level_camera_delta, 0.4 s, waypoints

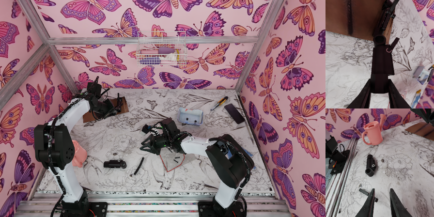R -103 777 381, -89 45 2, 14 24 96, 26. L -283 761 577, 30 87 38, 77 -46 45, 30. Camera 884, 0 78 62, 100 1 0

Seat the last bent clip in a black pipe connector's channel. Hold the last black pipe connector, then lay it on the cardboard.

R503502477517452493501 L448515537539512524470
